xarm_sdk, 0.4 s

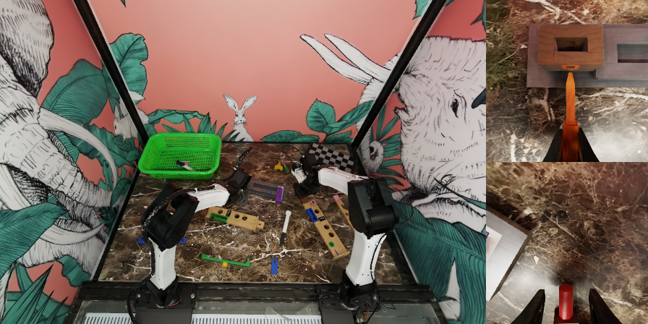R 409 -215 28, 26 5 -96, 34 -94 4, 43. L 378 71 41, 49 -12 -86, -22 -98 0, 13. Camera -122 54 879, 64 0 -77, 1 -100 1
right.set_servo_cartesian([408.6, -215.2, 28.2, 177.8, -15.1, 20.4])
right.set_gripper_position(394)
left.set_servo_cartesian([378.4, 70.8, 41.3, 179.7, -30.4, -12.6])
left.set_gripper_position(122)

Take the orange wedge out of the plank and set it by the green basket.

right.set_servo_cartesian([403.6, -216.8, 16.1, 177.7, -13.8, 19.9])
right.set_gripper_position(392)
left.set_servo_cartesian([378.1, 71.0, 41.1, 179.7, -30.4, -12.6])
left.set_gripper_position(0)
